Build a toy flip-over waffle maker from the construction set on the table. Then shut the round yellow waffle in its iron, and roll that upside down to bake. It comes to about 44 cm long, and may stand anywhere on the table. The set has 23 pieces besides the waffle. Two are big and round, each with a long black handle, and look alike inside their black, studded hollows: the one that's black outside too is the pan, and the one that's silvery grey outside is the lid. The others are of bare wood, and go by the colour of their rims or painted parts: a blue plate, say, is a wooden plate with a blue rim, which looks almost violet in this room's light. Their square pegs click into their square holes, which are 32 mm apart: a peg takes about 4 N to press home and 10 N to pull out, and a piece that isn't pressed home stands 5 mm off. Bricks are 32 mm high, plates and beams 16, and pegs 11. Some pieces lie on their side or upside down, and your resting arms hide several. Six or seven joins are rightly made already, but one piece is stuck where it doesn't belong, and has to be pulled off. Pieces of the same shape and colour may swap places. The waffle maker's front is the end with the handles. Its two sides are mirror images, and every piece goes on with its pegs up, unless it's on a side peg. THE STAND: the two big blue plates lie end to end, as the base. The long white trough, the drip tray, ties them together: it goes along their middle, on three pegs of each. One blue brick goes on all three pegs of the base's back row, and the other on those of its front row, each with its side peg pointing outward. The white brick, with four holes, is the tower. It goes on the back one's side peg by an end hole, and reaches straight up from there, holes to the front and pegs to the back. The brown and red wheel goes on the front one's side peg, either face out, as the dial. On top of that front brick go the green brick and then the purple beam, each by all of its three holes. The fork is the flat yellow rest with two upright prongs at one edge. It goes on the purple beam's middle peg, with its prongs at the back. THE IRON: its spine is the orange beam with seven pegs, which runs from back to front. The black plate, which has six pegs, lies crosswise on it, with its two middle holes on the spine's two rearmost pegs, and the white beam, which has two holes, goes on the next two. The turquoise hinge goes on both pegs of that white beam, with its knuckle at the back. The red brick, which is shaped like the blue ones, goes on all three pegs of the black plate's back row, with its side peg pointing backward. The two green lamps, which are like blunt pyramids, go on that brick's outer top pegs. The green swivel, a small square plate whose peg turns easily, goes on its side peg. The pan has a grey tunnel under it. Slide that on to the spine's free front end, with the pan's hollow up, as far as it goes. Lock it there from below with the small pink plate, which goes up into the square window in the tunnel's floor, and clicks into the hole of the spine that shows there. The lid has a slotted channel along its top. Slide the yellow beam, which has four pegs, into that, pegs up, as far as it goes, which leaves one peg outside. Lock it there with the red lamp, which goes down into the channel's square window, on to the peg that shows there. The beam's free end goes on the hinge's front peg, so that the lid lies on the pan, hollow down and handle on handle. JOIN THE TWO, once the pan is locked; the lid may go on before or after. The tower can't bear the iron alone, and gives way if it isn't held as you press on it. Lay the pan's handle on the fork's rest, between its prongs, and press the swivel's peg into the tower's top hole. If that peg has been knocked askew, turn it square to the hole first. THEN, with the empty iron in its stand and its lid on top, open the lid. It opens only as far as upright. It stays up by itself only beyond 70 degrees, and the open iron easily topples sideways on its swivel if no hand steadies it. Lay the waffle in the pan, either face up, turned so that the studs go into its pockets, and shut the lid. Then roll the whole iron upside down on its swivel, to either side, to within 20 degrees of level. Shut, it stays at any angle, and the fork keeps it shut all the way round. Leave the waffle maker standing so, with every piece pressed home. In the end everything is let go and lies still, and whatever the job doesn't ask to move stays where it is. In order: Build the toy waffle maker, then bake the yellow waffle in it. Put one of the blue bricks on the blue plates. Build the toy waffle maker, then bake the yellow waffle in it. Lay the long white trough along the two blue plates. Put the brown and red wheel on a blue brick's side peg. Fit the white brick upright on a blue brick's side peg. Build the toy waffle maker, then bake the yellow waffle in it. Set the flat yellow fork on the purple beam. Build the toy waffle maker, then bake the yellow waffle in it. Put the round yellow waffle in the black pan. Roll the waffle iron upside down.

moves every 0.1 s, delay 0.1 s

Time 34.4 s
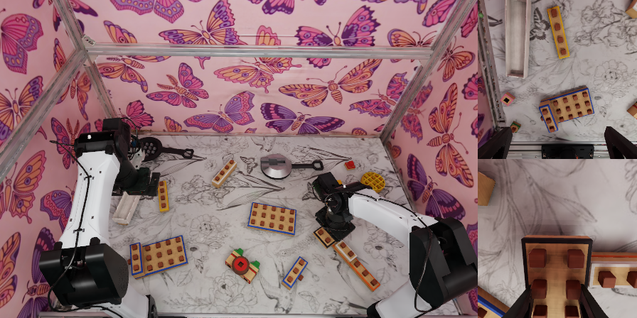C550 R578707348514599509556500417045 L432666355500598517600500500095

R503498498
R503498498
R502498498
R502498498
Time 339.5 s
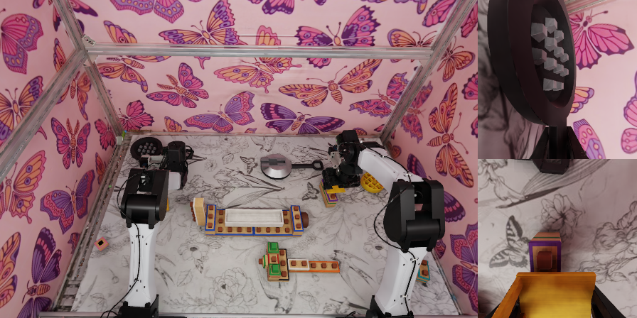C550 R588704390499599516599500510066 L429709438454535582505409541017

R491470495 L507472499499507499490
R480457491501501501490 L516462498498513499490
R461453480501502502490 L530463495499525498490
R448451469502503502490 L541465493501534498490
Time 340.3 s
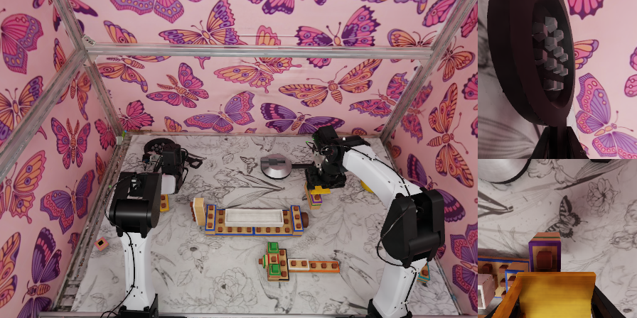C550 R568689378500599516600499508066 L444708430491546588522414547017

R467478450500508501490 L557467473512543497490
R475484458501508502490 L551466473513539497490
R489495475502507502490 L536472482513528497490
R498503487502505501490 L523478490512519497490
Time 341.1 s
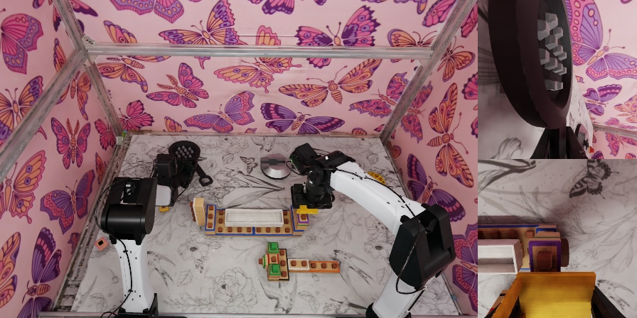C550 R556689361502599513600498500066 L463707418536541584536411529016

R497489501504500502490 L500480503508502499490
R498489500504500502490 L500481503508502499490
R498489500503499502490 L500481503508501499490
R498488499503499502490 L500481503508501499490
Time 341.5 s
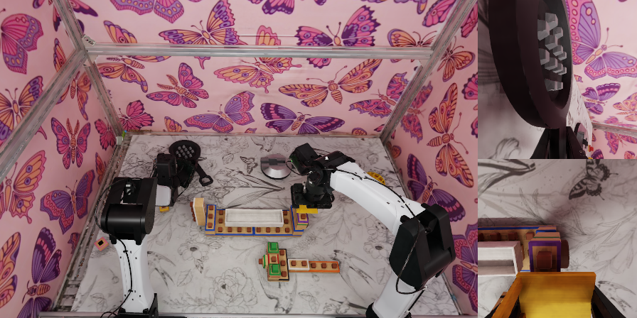C550 R556689361502599514600498499066 L463706418537541584536411527016

R498488499503499502490 L500482502507501499490
R498488499503499502490 L500482502507501499490
R498488499503499502490 L500482502507501499490
R498488499503499502490 L500482503507501499490
R498488499503499502490 L500482503507501499490
R498489499503499502490 L500481503507501499490
R498491499502499502490 L500481503507501499490
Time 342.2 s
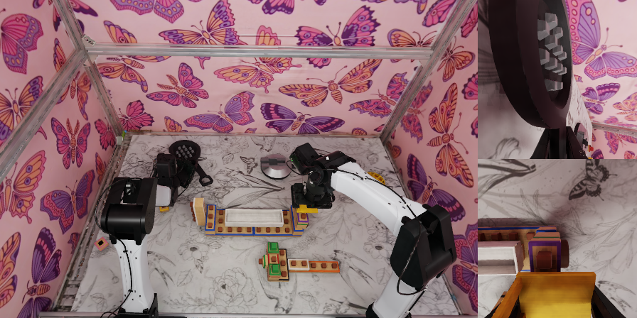C550 R556688361501599515600499499066 L463706418537540584536411527016

R498495500 L500482503507501499490
R498498500 L500481503507501499490
R498499500 L500481503507501499490
R498499500 L500481503507501499490
R498499500 L500481503507501499490
R498499500 L500481503507501499490
R498499500 L500482502507501499490
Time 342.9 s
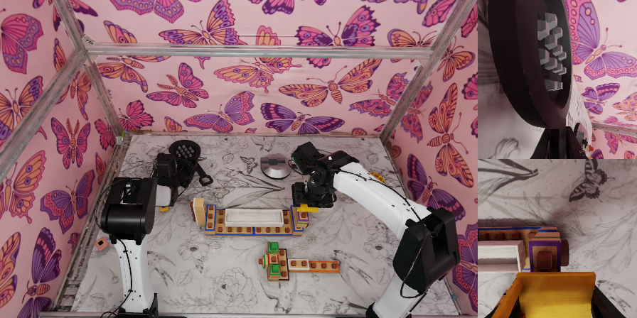C550 R556687361501599516600500499066 L463706418537540584536411527016

R498499500 L499484502506501499490
R498499500 L499486502505501499490
R498499500 L500488502504501499490
R498499500 L500489501503501499490
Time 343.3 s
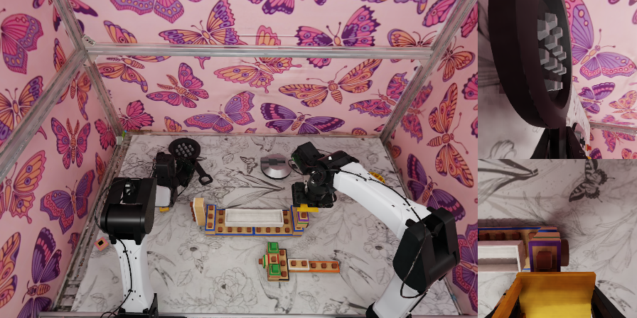C550 R556687361501599516600500499066 L463704419538537585536410523016

R498499500 L501490501
R498499500 L500491501
L500491501
L500491501
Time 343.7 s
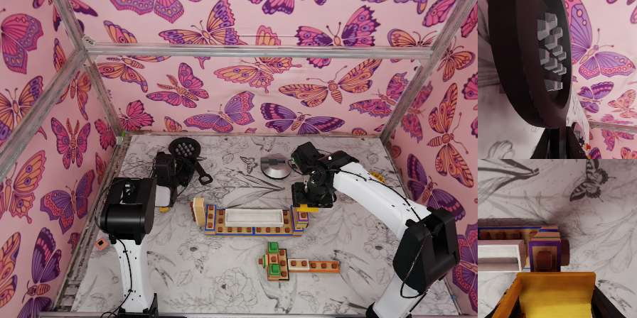C550 R556687361500599516600500499066 L463704419538536585536409523016

L499491501
L500491501
L500491501
L500499501
L500508501
L500511501
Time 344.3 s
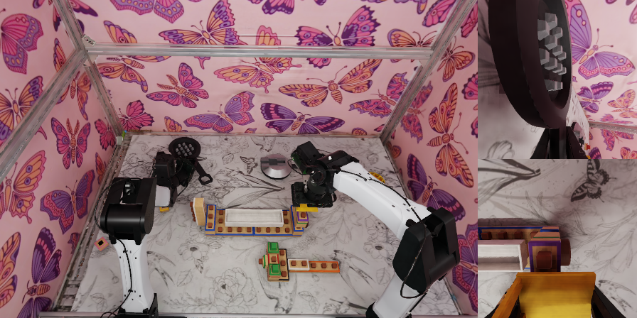C550 R555686361500599516600500500066 L463704419538536585536409522016

L500515500
L500515499
L500512500
L500510500
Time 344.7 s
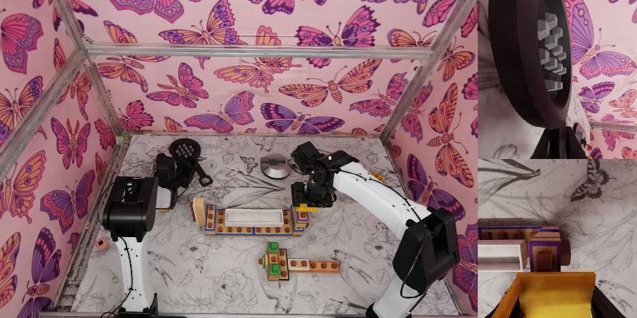C550 R555686361500599516600500500065 L463706419538535586536409521016

L500510500
L500510500
L500510499
L500509499
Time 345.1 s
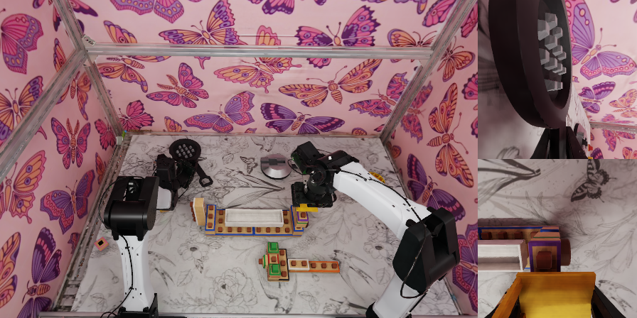C550 R555686361500599516600500500065 L463707419538534586536409520016

L500508499
L500507499
L500507499
L500507499
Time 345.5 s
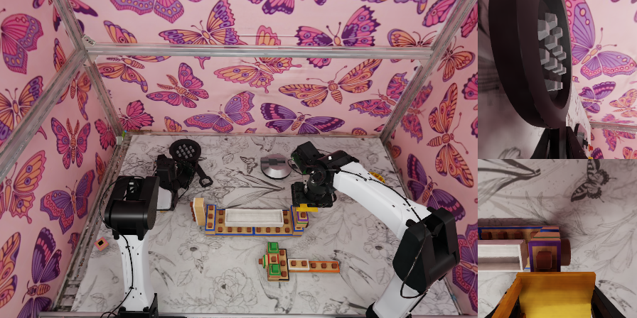C550 R555686361500599516600500500065 L463708419538534586536409520016

L500504499
hold
L499502500
L500502500
hold
L500502500
L500502500
hold
L500502500
L500502500
L500502500
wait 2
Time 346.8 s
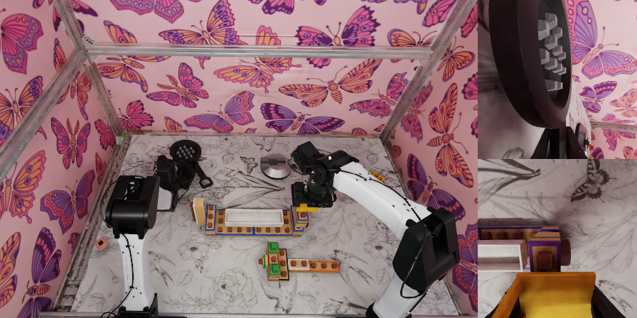C550 R555686361500599516600500500065 L463709419539534586535409520016

hold
hold
L500502499
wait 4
L499502499499499500527
L499502499499499500527
L500502499499500501521
L500501500
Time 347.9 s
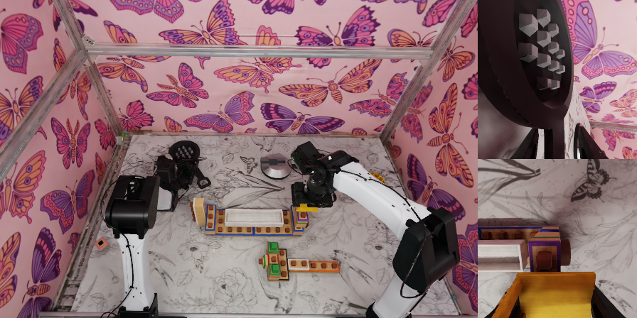C550 R555686361500599516600500500065 L463709419539534586535408520041

L500501500
L500501500
hold
hold
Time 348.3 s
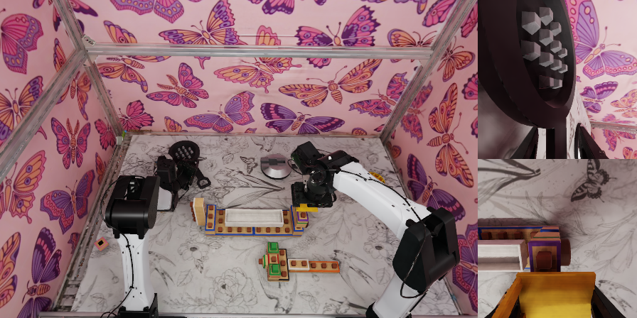C550 R555686361500599516600500500065 L463709419539535585535409521041

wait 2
R500502500500500499490
R499507499500499497490
R499509499500499497490
R499507499501500497490
R501505499
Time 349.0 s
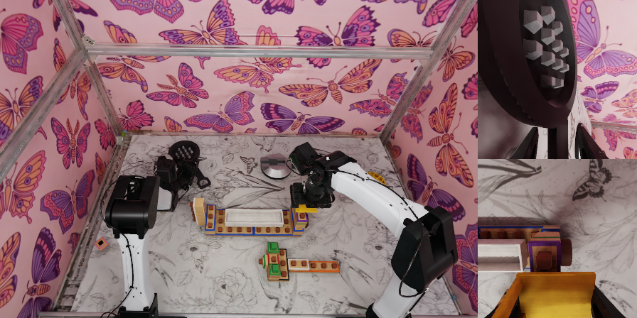C550 R555687361500599516600500501065 L463710419539535585535409522041

R503505499 L500498501
R504505499 L500498501
R504505498 L500498501
R504505498 L500498501
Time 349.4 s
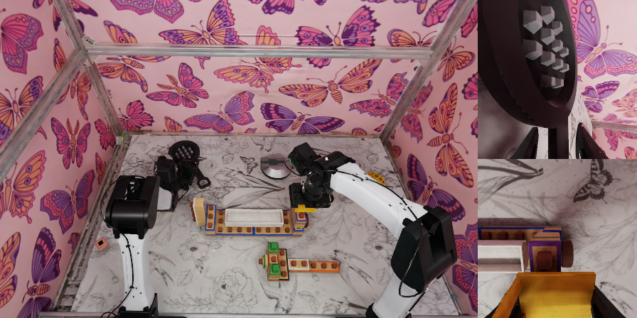C550 R554687361501599517600499501065 L463710419539535585536409521041

R504505498 L500498501
R504505498 L500498501
R504505498 L500498501
R504505498 L500498501
R503504498 L500498501
R501501499 L500498501
L500498501
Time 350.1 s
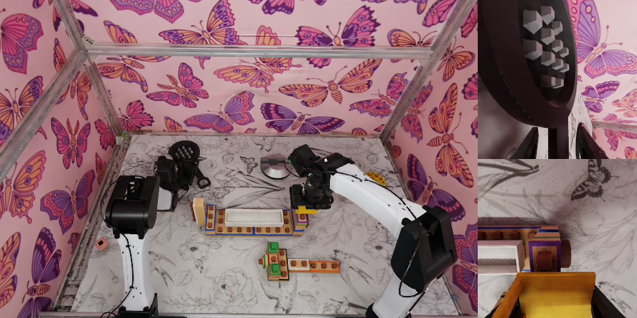C550 R555689361502599516600498500065 L463710419539535585536409521041

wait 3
R500501500
R500502500
R500503500
R500503500
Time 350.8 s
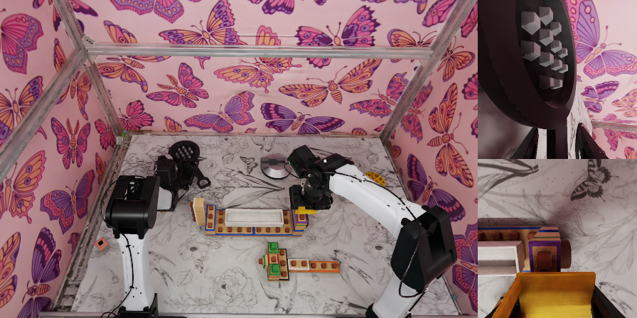C550 R555689361503599516600497500065 L463710419539535585536409521041

R500502501
R500503500
R500503500
R500503500
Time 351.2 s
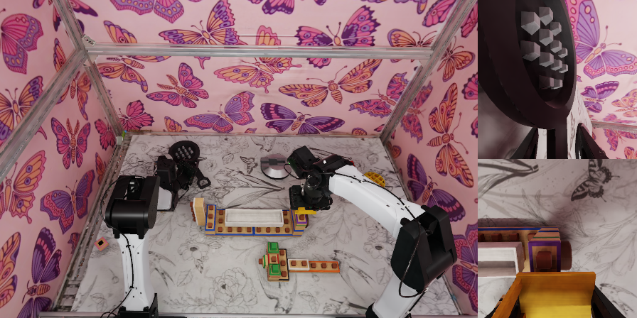C550 R555690361503599517600497500065 L463710419539535585536409521041

R500502500
hold
hold
hold
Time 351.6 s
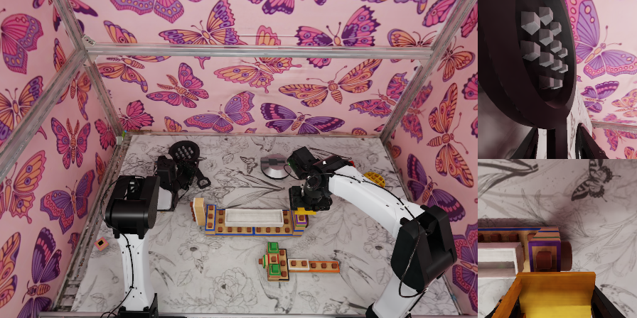C550 R555691361503599517600497500065 L463710419539535585536409521041

R505515491494500497490
R509529483489499494490
R512532478486499493490
R514537474484499492490
R516540470481499490490
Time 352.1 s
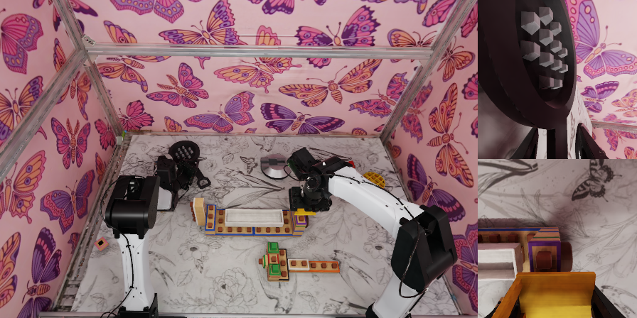C550 R555692361503599517600497500065 L463710419539535585536409521041

R518541466478499489490
R521545461475499488490
R523550456473499486490
R523549456473499486490
R522546457474499487490
R522544458475499487490
R522544458475499487490
R513526474484499492490
R505509491494499497490
R500500500499500500490
R496490508504500502490
R496490507504500502490
R497491506504500502490
R498495503502500501490
R500499501500500500490
R500498501
R499498501
R499498501
R500498501
R499498501
R499498501
R499498501
R499498501
R500498501
R499498501
R499498501
R499498501
R499498501
R500498501
R500498501
R500498501
R500498501
R500498501
R499498501
R499498501
R499498501
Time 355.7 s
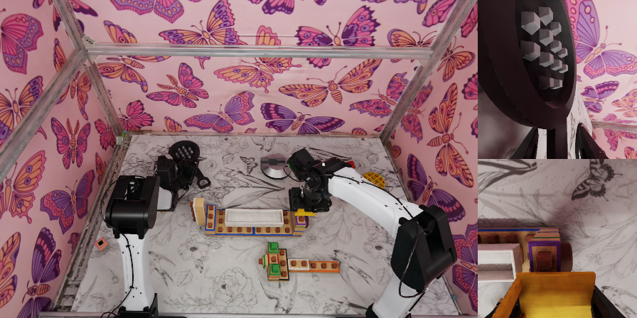C550 R555692361503599517600497500065 L463710419539535585536409521041

R500498501
R499498501
R499499501
R500499501
R500499501501499500519
R500499501501499500519
R499499501501499501514
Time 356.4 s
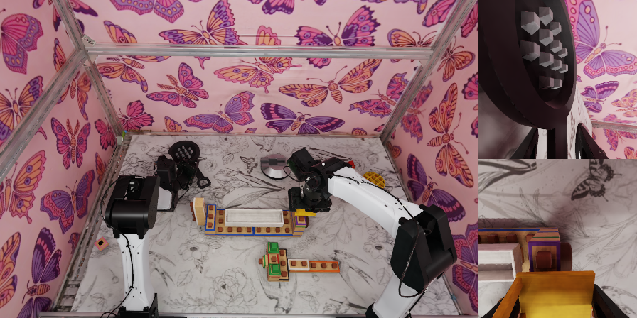C550 R555692361503599517600497500076 L463710419539535585536409521041

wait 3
R499489498 L496497491
R499478495 L493494483
R499464492 L488490472
R500456488 L485486467
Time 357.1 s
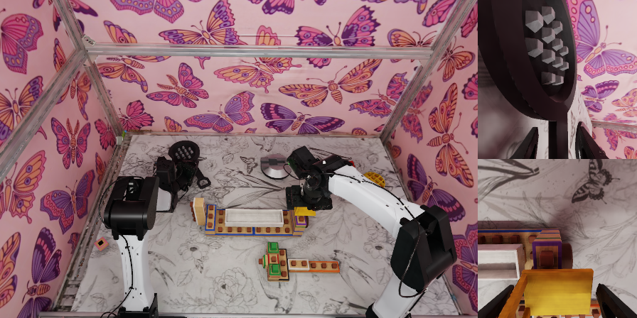C550 R554689362502598518600498500083 L462709416538536585536409522041

R504452482 L484481466
R508453476497501499500 L485477466
R532473470496502499500 L492464477501501502507
R554493467495504500500 L498454488499500504507
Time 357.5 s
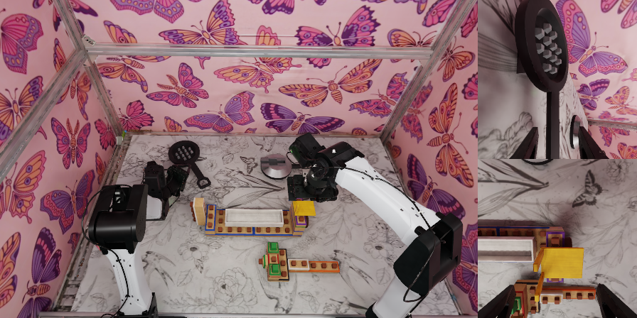C550 R553674360500598522600500501083 L457701407537534587534409522043

R574512474494505502500 L506470500493496513505
R581521488495505505500 L509492509488491522500
R576527496498503507474 L512518509482488531500
R570529499502500508474 L509536503478485538500
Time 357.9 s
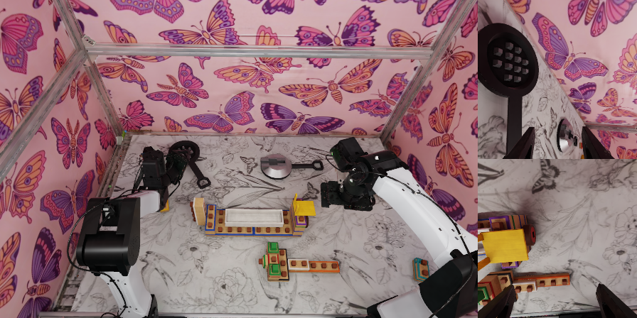C550 R578675353502598517599500489077 L459686410530536588543412521048

R566527495506498509486 L501540497477484543500
R564524493510498508500 L495541493478484546500
R561523487512497507500 L492539487478486548500
R559523483514497505500 L491534482479487550500
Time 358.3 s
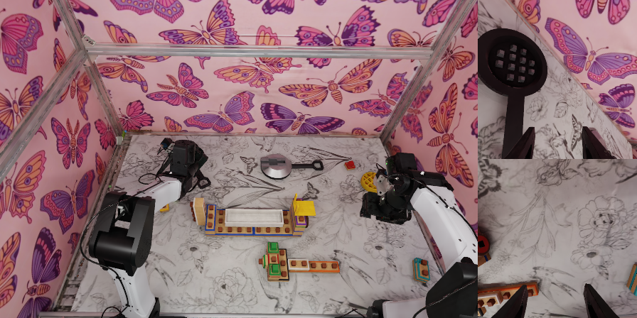C550 R605685349498598519598506479058 L466689412504553584567436537048

R555523478515497502500 L492525478481489551500
R552523475517497500500 L493517476482490552500
R547522471518497497500 L489525479485492543500
R544521468518497494500 L485535484487493534500
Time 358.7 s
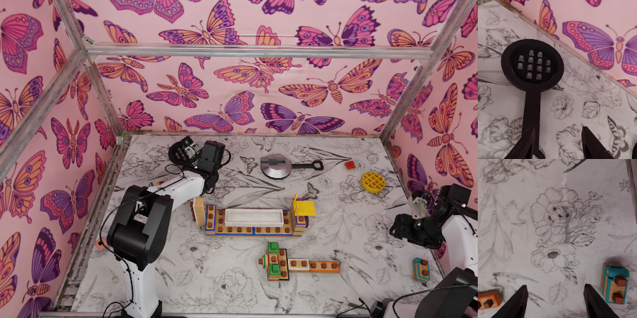C550 R626693337499595530595510471058 L470692409474558577584473548048

R539521465518497490500 L478539493490495524500
R535521463518497488500 L475535502492496516500
R526520470515496487500 L480523503495497511500
R520518479513495487500 L484515502496497507500
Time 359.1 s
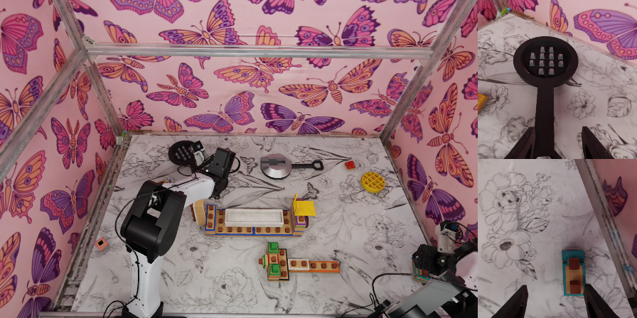C550 R640701321510591541593506464058 L467700407461557573586494551048

R510514499510492490500 L489510499497498506500
R506512510509493493500 L493510498497499505500
R502507514507494496500 L492511498497498505500
R498506511506495499500 L492511498497498505500
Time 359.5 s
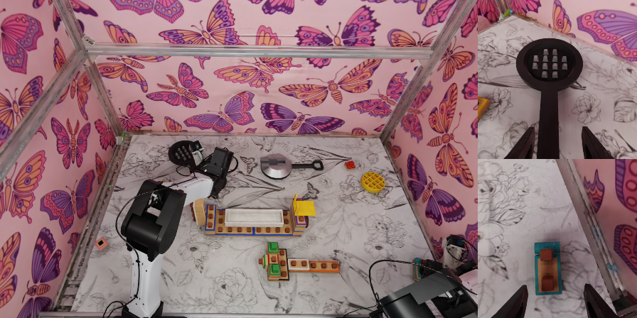C550 R645706317518587546594499466058 L466700408460556572585495552048

R495503508505496501500 L492512497496498505500
R493504506504497502500 L492512497496498505500
R492505505504497503500 L492512497496498505500
R492505505504497503500 L492512497496498505500
